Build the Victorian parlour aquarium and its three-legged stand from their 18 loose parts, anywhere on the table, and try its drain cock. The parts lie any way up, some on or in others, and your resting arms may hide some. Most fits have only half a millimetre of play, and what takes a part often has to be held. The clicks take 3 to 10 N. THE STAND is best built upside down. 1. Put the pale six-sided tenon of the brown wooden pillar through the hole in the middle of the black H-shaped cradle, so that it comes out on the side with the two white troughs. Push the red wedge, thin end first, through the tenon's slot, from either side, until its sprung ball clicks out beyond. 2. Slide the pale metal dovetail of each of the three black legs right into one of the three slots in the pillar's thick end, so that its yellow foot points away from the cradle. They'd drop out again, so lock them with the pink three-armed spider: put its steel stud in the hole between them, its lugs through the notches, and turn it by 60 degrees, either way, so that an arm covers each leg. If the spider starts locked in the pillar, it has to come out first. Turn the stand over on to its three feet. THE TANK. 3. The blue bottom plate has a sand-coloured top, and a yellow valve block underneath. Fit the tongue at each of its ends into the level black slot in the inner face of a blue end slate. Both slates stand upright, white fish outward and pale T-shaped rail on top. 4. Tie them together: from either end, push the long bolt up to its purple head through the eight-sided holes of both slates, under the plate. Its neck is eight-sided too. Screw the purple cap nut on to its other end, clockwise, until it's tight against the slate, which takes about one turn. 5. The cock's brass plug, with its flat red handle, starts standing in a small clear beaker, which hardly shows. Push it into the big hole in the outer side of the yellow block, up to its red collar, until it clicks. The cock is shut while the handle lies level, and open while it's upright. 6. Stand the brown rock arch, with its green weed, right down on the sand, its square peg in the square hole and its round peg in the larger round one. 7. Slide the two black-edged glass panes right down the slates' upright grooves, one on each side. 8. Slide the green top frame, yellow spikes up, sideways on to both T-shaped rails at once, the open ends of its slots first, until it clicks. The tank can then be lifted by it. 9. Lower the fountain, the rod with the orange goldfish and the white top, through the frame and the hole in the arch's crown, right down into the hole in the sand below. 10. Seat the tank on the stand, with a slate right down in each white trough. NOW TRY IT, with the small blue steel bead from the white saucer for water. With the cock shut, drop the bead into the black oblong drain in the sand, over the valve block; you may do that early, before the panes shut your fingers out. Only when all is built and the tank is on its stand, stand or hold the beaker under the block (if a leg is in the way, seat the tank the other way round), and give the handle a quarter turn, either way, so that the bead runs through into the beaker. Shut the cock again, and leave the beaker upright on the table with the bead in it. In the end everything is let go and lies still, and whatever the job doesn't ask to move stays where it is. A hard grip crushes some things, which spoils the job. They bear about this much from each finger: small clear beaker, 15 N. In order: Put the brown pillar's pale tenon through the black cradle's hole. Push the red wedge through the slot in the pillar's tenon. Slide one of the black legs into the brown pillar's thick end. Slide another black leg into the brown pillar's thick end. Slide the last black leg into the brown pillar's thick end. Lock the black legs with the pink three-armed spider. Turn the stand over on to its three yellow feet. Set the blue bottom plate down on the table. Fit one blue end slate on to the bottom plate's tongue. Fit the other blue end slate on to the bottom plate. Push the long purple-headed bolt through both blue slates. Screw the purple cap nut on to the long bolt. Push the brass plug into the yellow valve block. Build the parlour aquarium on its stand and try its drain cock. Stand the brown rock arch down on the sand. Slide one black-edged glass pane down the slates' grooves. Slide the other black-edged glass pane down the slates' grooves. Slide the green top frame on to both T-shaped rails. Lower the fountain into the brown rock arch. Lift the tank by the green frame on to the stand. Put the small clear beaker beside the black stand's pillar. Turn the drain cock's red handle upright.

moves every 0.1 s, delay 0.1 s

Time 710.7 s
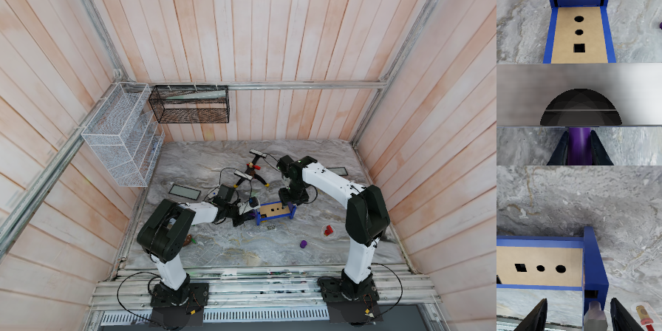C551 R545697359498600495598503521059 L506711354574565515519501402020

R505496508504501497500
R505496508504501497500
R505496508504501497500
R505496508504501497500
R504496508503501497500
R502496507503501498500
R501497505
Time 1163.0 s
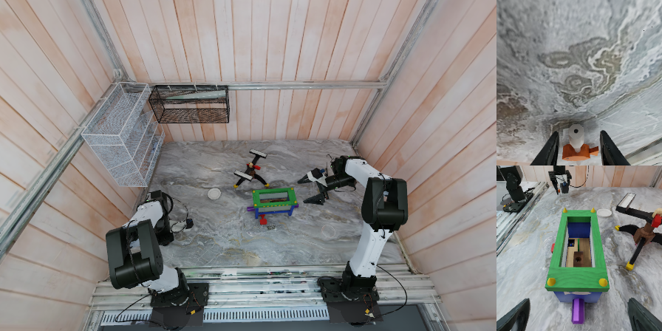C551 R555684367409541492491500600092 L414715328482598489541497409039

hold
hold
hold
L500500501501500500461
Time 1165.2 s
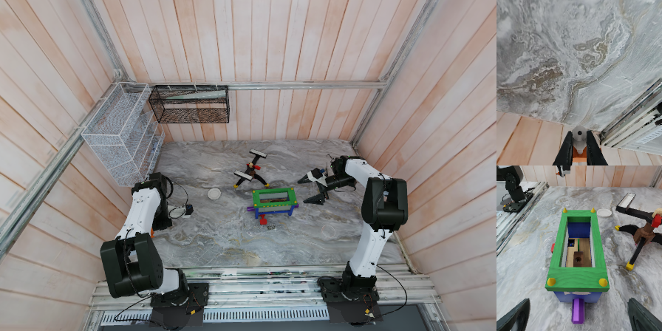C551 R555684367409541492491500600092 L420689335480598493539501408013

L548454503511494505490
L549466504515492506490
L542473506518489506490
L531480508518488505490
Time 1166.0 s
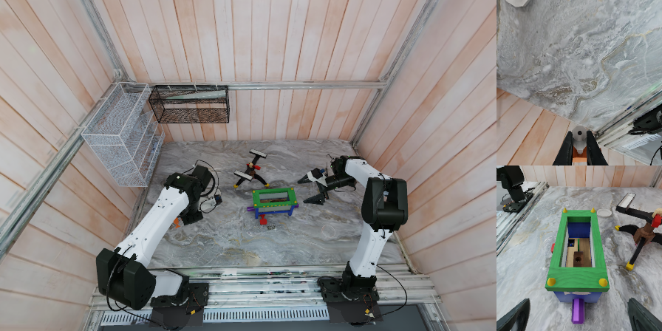C551 R555684367409541492491500600092 L448675338472595516541527413013

L534477521527489498490
L532477521526490497490
L533476523526490495490
L535477524527490493490
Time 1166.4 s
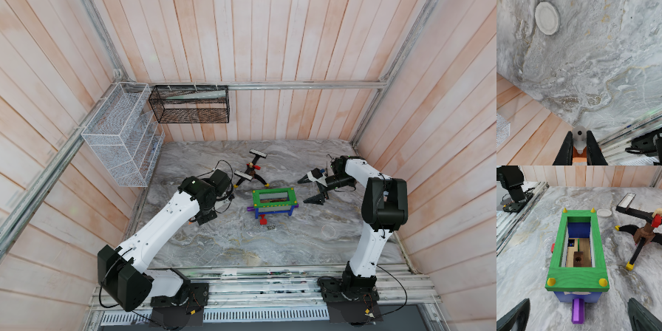C551 R555684367409541492491500600092 L457672340472591531544541420013

L533479523524492493490
L536478523525492491490
L538476525526491489490
L535477523524492489490
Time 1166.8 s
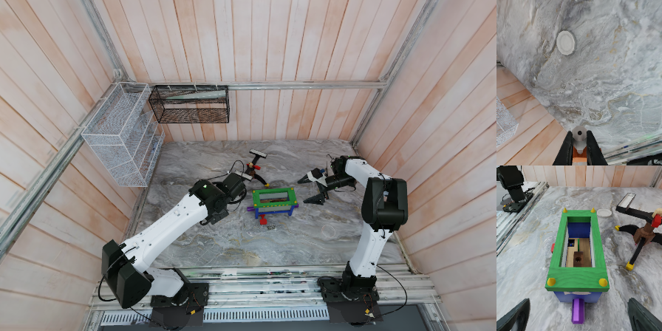C551 R555684367409541492491500600092 L469669344475585547550553432013

L537476524525492487490
L539474524526492485490
L535475522523493486490
L539473523524494484490
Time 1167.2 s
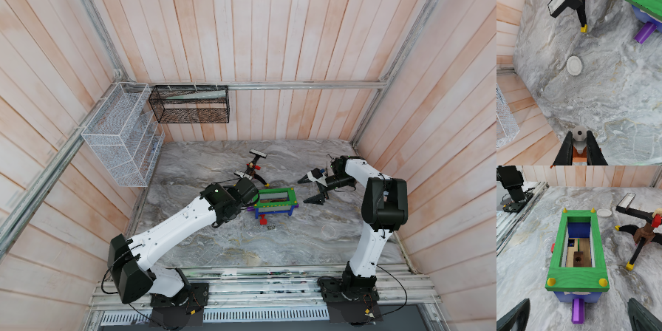C551 R555684367409541492491500600092 L479667348480578560557558443013

L541471524524493481490
L536472521522495483490
L539471521522495481490
L542469522523494478490
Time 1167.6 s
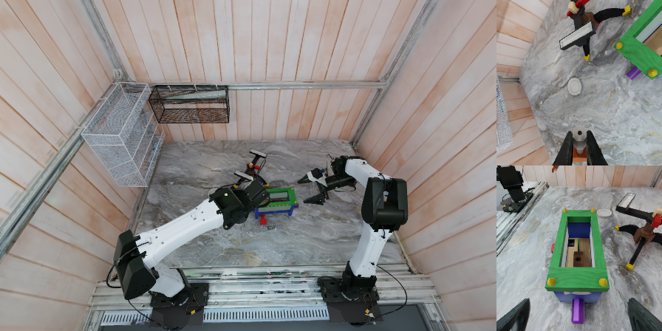C551 R555684367409541492491500600092 L488664351486571569565559452013

L536472519520495481490
L539470520520495478490
L542467521520495476490
L535470518518496479490
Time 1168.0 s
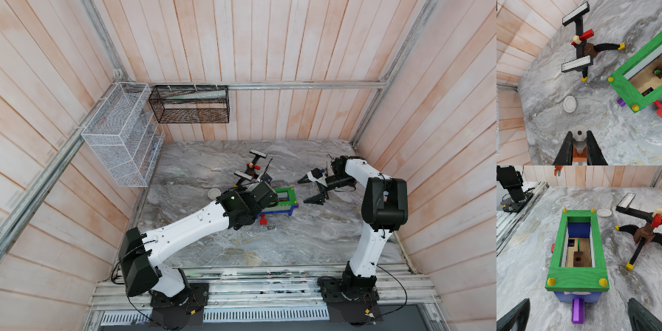C551 R555684367409541492491500600092 L499661355495562578575554461013

L539469517518496476490
L542466518518496473490
L534469515516496477490
L538470516515497475490
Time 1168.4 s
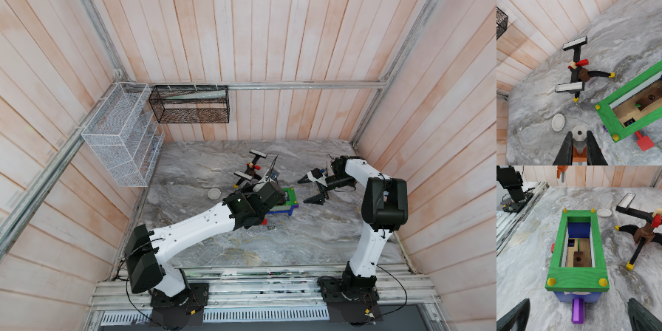C551 R555684367409541492491500600092 L509659358504554584583545467013

L541466516516497472490
L547463517516498467490
L550462517516498465490
L537464513513498471490
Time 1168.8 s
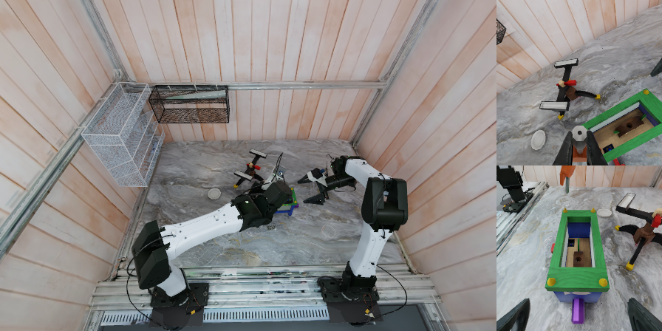C551 R555684367409541492491500600092 L518657361512546588590533470013

L535464512512499472490
L533462510511500472490
L534463510510500472490
L529472507509501476490
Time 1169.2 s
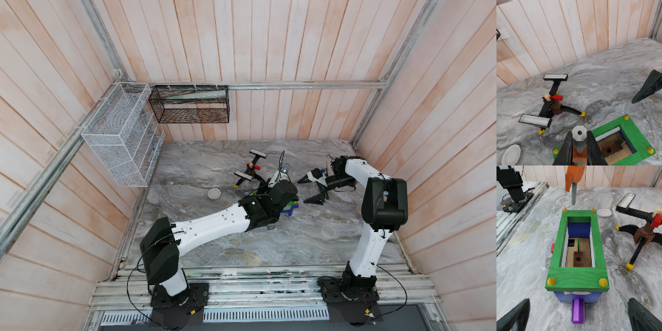C551 R555684367409541492491500600092 L527655365519537591595516473013

L523478505508501480490
L518483503507501483490
L513486501506501487490
L511491500504501490490
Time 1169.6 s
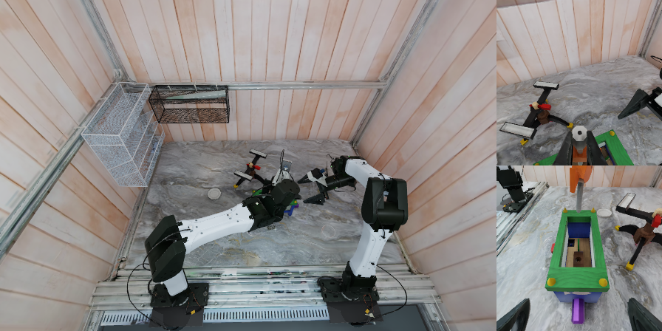C551 R555684367409541492491500600092 L531653366523532592596507474013

L510493499504501491490
L509495499504501492490
L509497499504501492490
L509496499504501492490
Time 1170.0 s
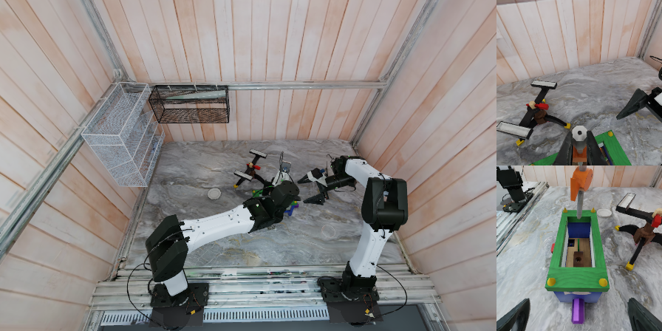C551 R555684367409541492491500600092 L531656366523532592596507474013

L509492499504501492490
L509489499504501492490
L509487499504501492490
L508487499504501493490
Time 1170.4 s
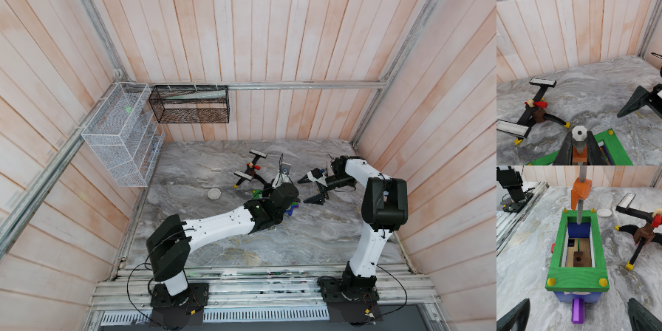C551 R555684367409541492491500600092 L531657366523531592596506474013

L508487499504501493490
L507489500503501494490
L506490500503500495490
L505491500503500495490
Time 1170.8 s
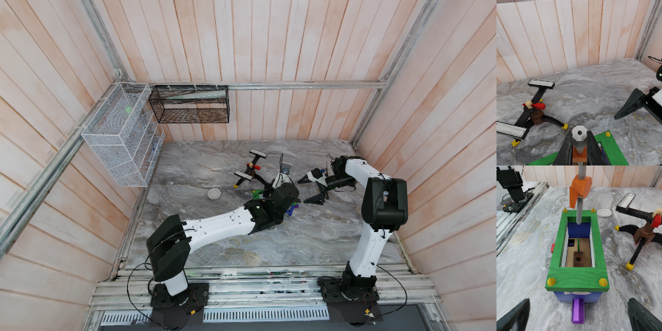C551 R555684367409541492491500600092 L532656366524530592596505473013

L505490500503500495490
L505490500503500495490
L504490500503500495490
L504490500503500495490
L504490500503500495490
L504490500503500495490
L504490500503500495490
L504491500502500495490
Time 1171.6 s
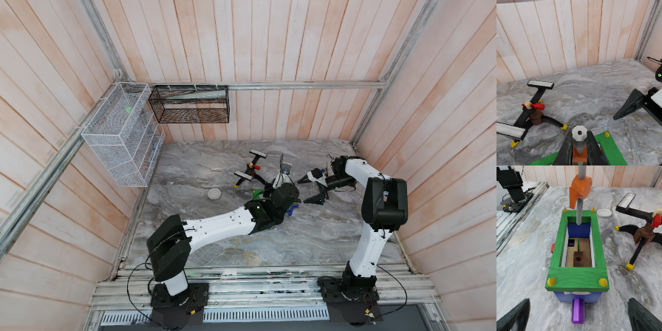C551 R555684367409541492491500600092 L533655366525529593596503473013

L502493500502500497490
L501496501
L500497501
hold
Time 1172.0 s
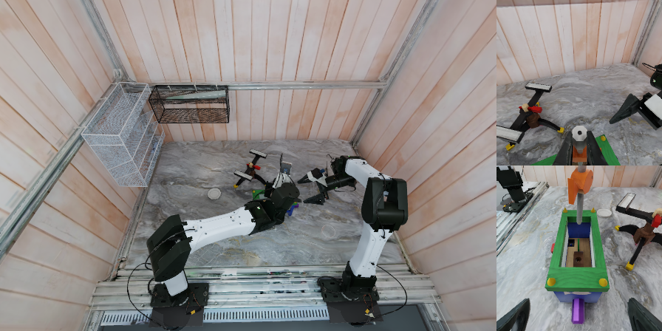C551 R555684367409541492491500600092 L533654366526527593596501473013

hold
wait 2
L500505498502500500490
L499512495504499500490
L499517495504499500490
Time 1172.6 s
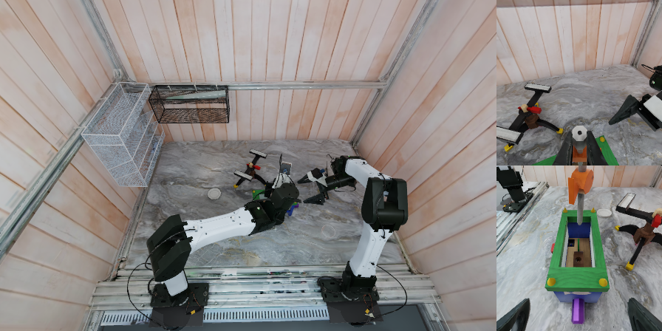C551 R555684367409541492491500600092 L533656366526526593596501473013

L500515496505499500490
L501512500504499499490
L500512502503499499490
L500507502
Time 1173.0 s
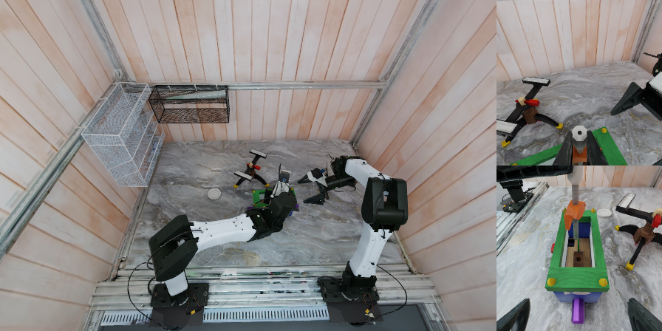C551 R555684367409541492491500600092 L533663364526524593596502473013

L500507501
L500507501
L500509501
L500508501
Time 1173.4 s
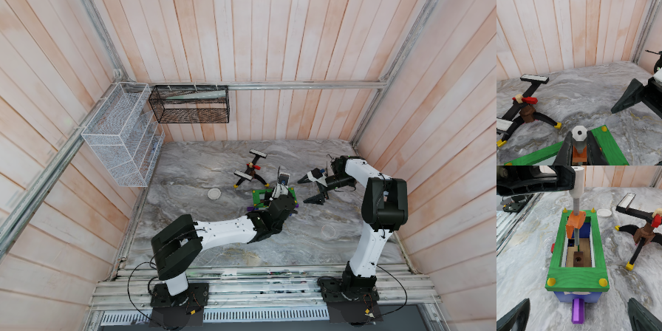C551 R555684367409541492491500600092 L533666364526523594596501473013

L500506501
L500505501
L499508501
L499510501
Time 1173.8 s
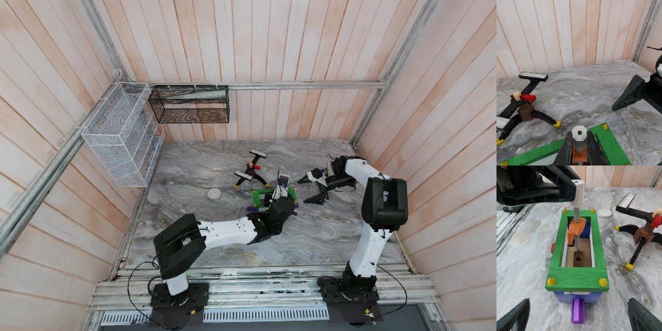C551 R555684367409541492491500600092 L533667364526523594596500473013

L499509501
L499504501
hold
hold
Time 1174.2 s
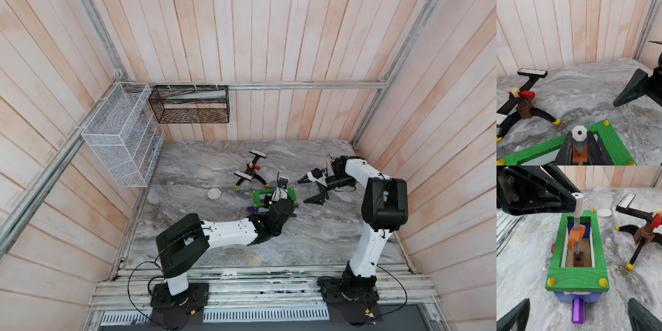C551 R555684367409541492491500600092 L533670364526523594596500473013

hold
hold
hold
hold
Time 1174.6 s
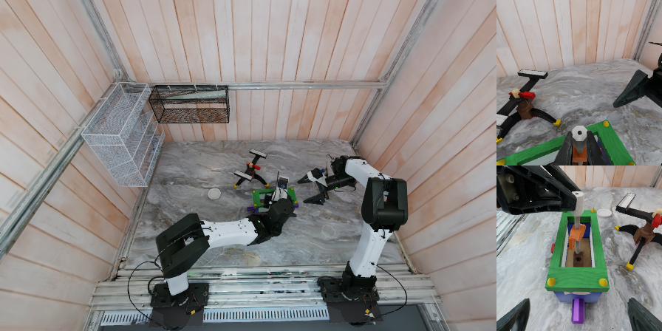C551 R555684367409541492491500600092 L533670364526523594596501473013

hold
hold
hold
hold
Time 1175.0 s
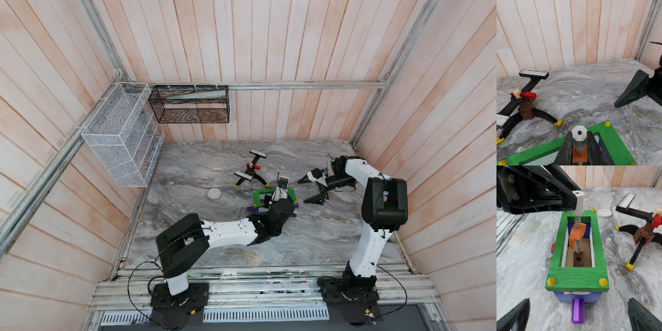C551 R555684367409541492491500600092 L533670364525523594596502473013

hold
L500504500
L500508500
L500512500
L500513501
L501510501
L501506501
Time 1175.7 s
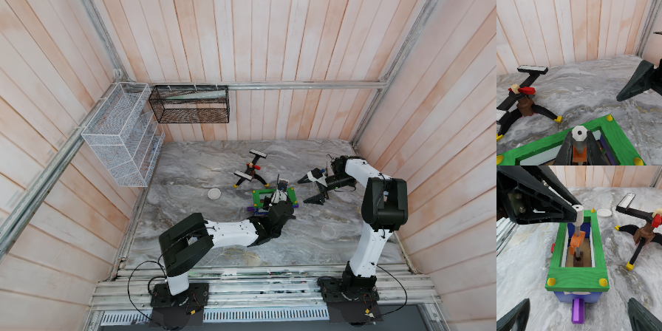C551 R555684367409541492491500600092 L533675364525524594596503473013

L501505501
L500505501
L500506501
L500507501
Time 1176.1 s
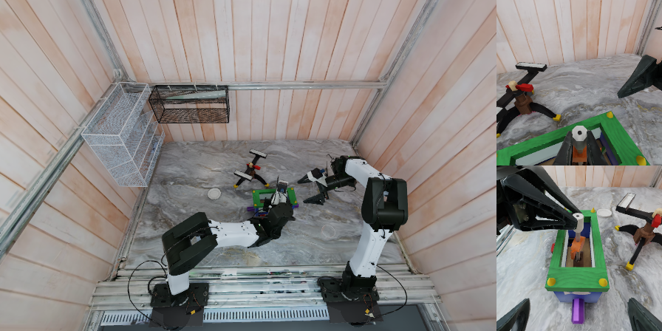C551 R555684367409541492491500600092 L533676364525523594596502473013

L500508501
L500509501
L500505500
L500502500
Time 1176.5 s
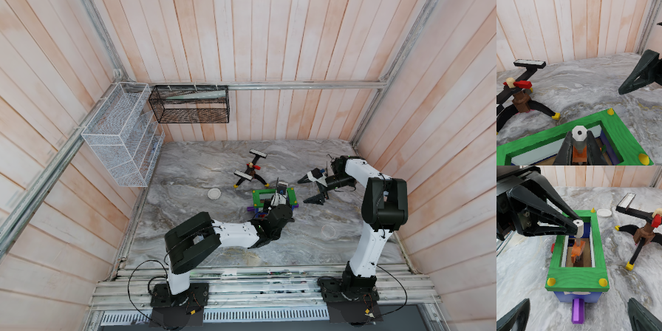C551 R555684367409541492491500600092 L533679364525523594596502473013

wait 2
L500502500
L500504500
L500507500
L500508500
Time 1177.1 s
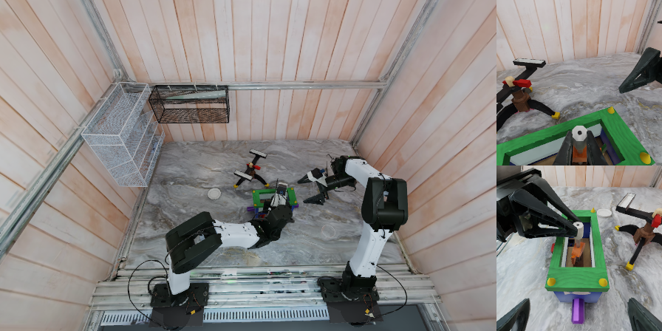C551 R555684367409541492491500600092 L533680364525523594596502473013

L500508500
L500507500
L500507500
L500507500
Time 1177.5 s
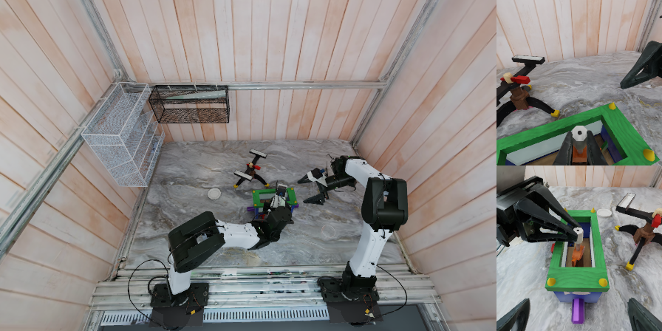C551 R555684367409541492491500600092 L533682364525523594596502473013

L500505500
L500503500
L500502500
hold
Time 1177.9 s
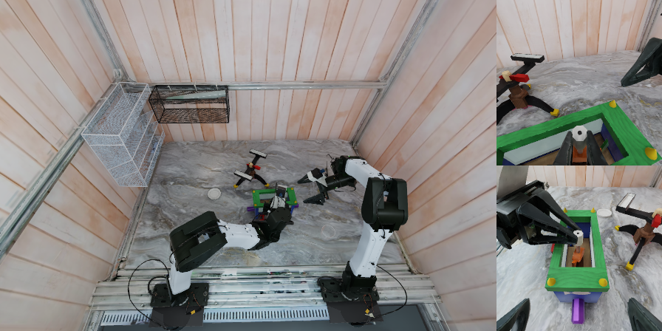C551 R555684367409541492491500600092 L533683364526522594596502473013

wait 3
L500501500500500500520
L500501500500500500520
L500501500500500500517
hold
hold
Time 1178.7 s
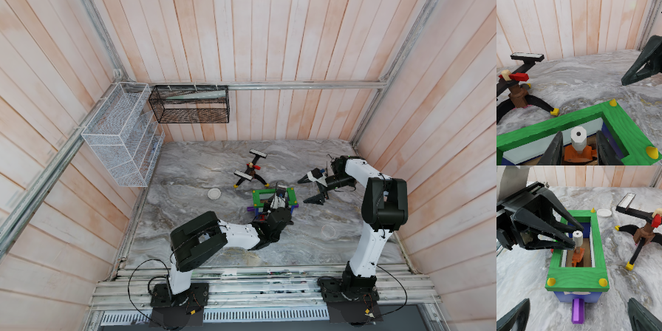C551 R556684368409541492491500600092 L533684364525523594596502474032

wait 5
R503501512500503501500 L498496495
R505503524500507502500 L497493491
R509505538499510503500 L496488486
R510508546498512505500 L495484482
R508510543497511506500 L495482484
R508509543497510507500 L494479486
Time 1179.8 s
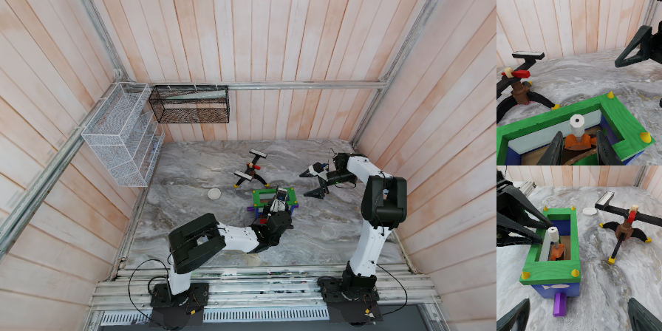C551 R558684377409540500500498600092 L533684361526523594596504473032

R508507545497510508500 L493480487
R509506550498511509500 L492482486499500499500
R507506538498508508500 L494484489
R504505528498506507500 L493484491498501501500
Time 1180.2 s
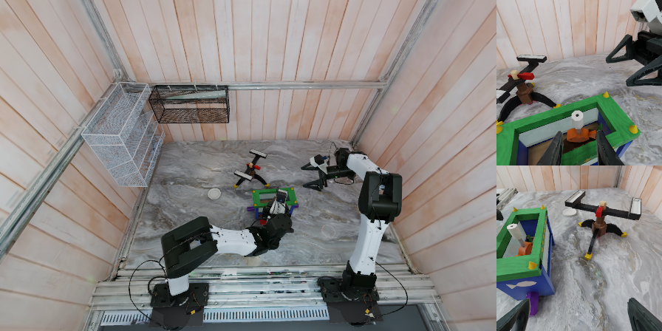C551 R561686390407536509510500600092 L532680357526522594596503472032

R502503521499504506500 L492485491497503504500
R501502515499503505500 L491486493496505506500
R501502511499502504500 L492486494496507507500
R500503508499501504500 L493490497495509509507
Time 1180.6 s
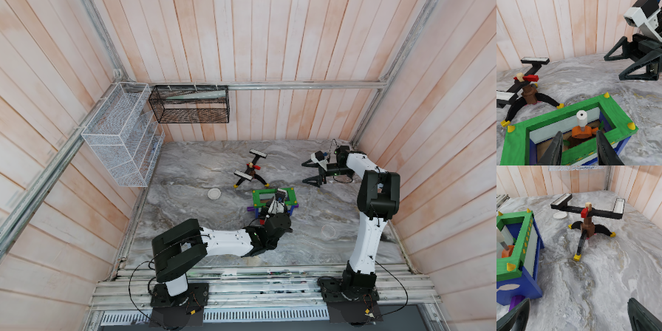C551 R562687395407534513514501599092 L530675355528525593595506470032

R500504506500501504500 L493494497495511511507
R500504505500501503500 L491494500494512512507
R500505504500500503500 L491491500494514513500
R500505503499500503500 L491490499493516514506
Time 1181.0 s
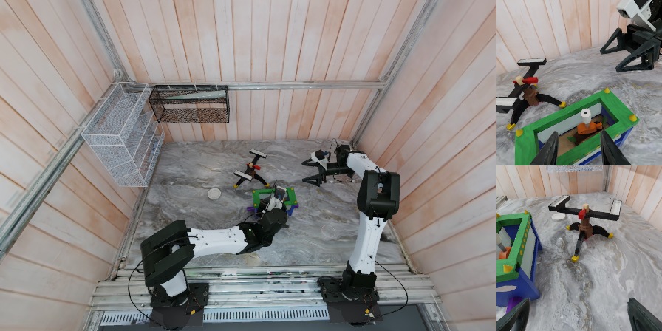C551 R562686396407533513515501599092 L527675355532531589592512463041

R500505503499500503500 L492489499492517514500
R500505503499500503500 L493486499492519513507
R500505503499500503500 L493482499491521512505
R500505503499500503500 L492481499490524511509
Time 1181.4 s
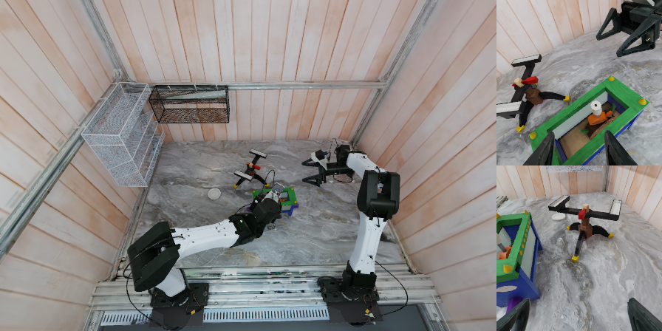C551 R562686396407533513515501599092 L523674358538545581583522448050

R500505503499500503500 L491481497490527510506
R500505503 L490484495489529509509
R500504503 L490486493489531508507
R500502502 L491488491488532506510
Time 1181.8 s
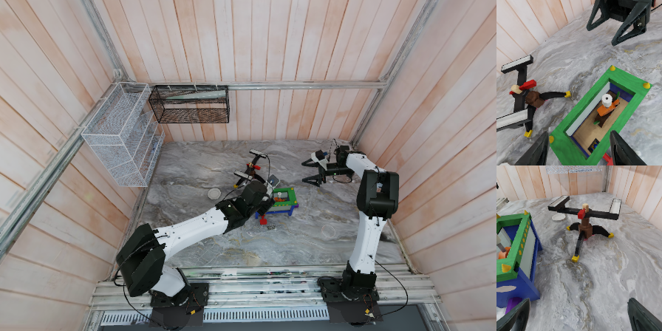C551 R562688396406532513515503599092 L517672361548558566568523430062

R500499502 L491488490489533504507
R500498501 L491490488489534500510
R500498501 L492494487488534498507
L492500487488534495511
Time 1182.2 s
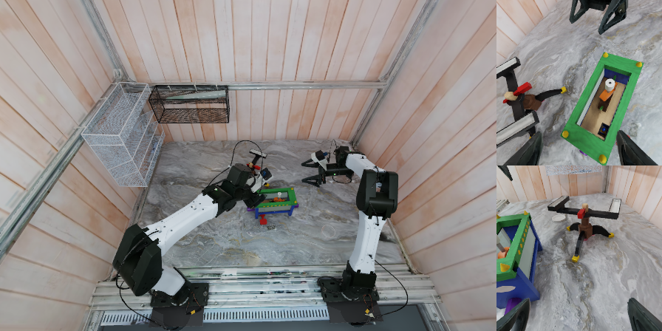C551 R562688396406531513515504599092 L511670363558565549551518416073

L493502486489534491508
L493500486491533486511
L494496486493531481507
L501495487496527479507
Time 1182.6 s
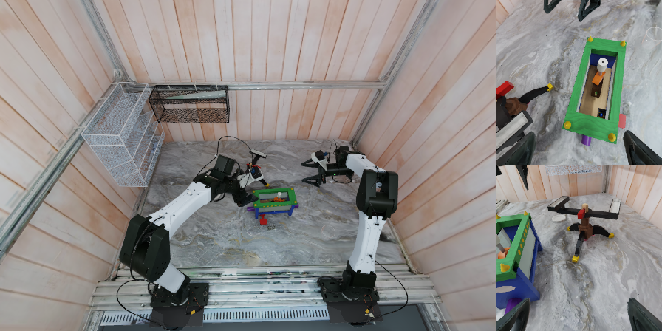C551 R562688396406531513515504599092 L505676365571566526529506405087

L508494487498522480500
L512492487499517483500
L512493488499513487500
L512494489499509490500
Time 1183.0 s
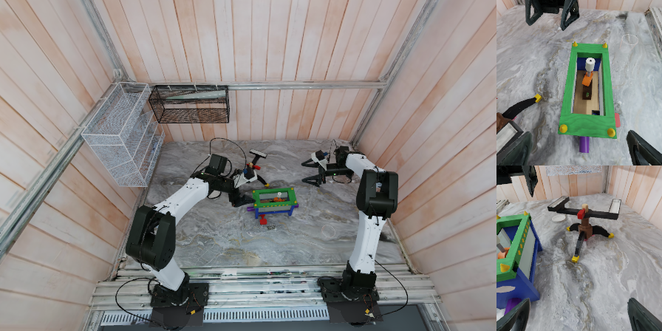C551 R562688396406531513515503599092 L506678364583555511513500401092

L511496491499507493500
L511498491498505494500
L510499493498504495500
L510499491497504495500
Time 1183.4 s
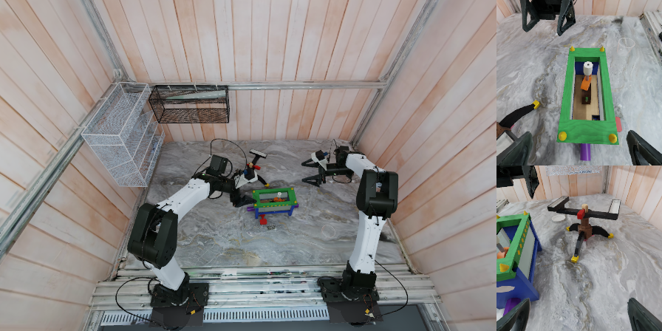C551 R562688396406531513515503599092 L507678365584553511512502401092

L508497491497504495500
L506496492496504496500
L505495492496504496500
L505495491496503496500
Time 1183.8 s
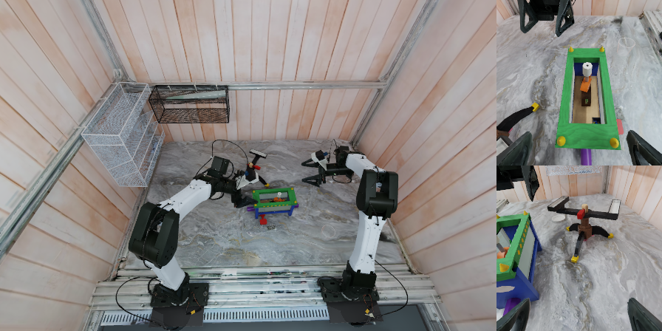C551 R562688396406531513515503599092 L508680365584553510511502401092

L505493491496503496500
L505492491496503496500
L505492491496504496500
L504492491496504496500
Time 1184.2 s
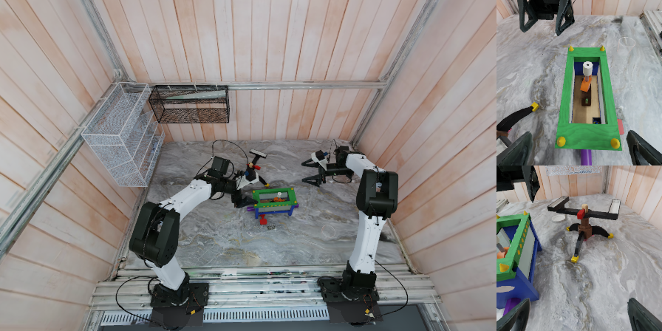C551 R562688396406531513515503599092 L508680365584553510511502401092

L504492491496504496500
L505492491496503496500
L505492491496503496500
L505492491496503496500
L504492491496504496500
L504492491496504496500
L504492491496504496500
L504492491496504496500
L504492491496504496500
L504493492497503496500
L504493493497503497500
L503494493497502497500
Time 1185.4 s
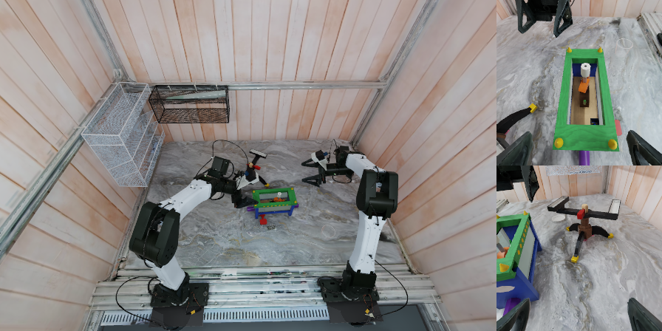C551 R562688396406531513515503599092 L508680364585552509510501401092

L503494493497502497500
L503494493497502497500
L503494493497503497500
L503494493497503497500
L503494493497503497500
L503494493497502497500
L503494494497502497500
L503494494498502498500
L503495495498502498500
L502495495498502498500
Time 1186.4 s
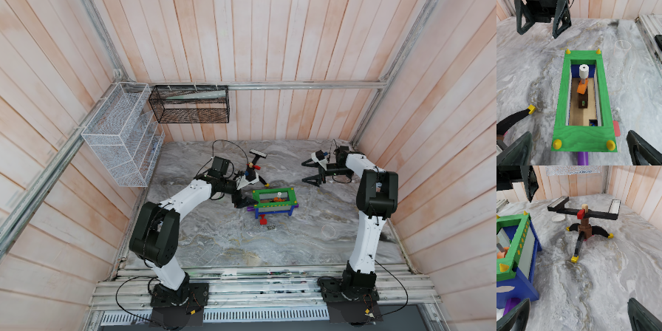C551 R562688396406531513515503599092 L509679364586551508509500400092

L502495495498502498500
L502495495498502498500
L502495495498501498500
L502495496
L502496496
L502496496
L501496497
L501496497
L501496497
L501496497
L501496497
L508501498
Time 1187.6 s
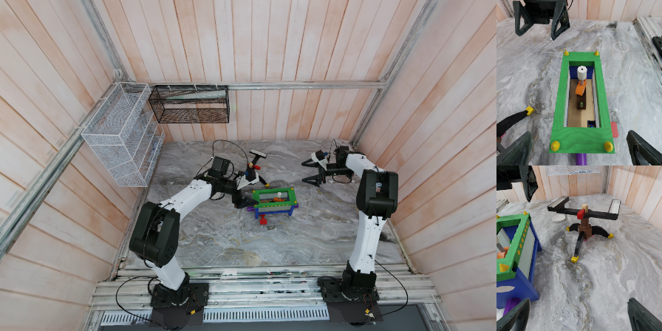C551 R562688396406531513515503599092 L509679363586550507509499400092

L515506499
L519510501
L518514504
L513515507501498502500
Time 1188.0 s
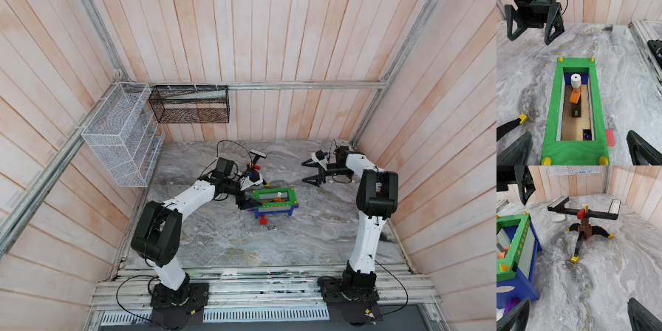C551 R562688396406531513515503599092 L513679362587549504506498400092

L507512507502498502500
L505511508502497502500
L505510508502497502500
L506512508502497502500
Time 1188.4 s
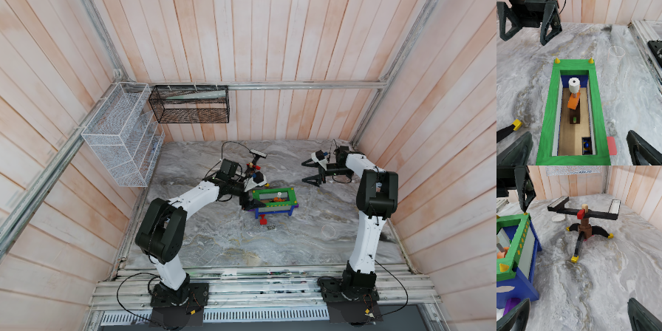C551 R562688396406531513515503599092 L517681362587549504506497400092

L507513507502497502500
L507512508502497502500
L506511507502497502500
L503510507502497503500
